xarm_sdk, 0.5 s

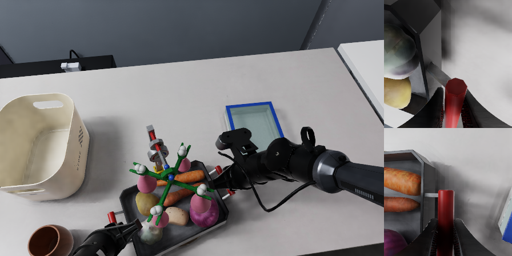R 267 -142 58, 25 36 -90, 27 -92 -29, 15. L 184 120 51, 50 -14 -85, -28 90 -32, 15. Camera 60 -30 639, 53 -7 -85, -14 -99 0
right.set_servo_cartesian([267.2, -142.4, 57.9, -161.9, -18.8, 10.3])
right.set_gripper_position(127)
left.set_servo_cartesian([183.6, 119.8, 51.3, -159.5, 24.6, -153.8])
left.set_gripper_position(127)

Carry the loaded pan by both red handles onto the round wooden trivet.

right.set_servo_cartesian([266.6, -142.4, 53.6, -161.5, -19.1, 10.9])
right.set_gripper_position(0)
left.set_servo_cartesian([184.1, 120.6, 44.6, -159.0, 24.6, -153.9])
left.set_gripper_position(0)
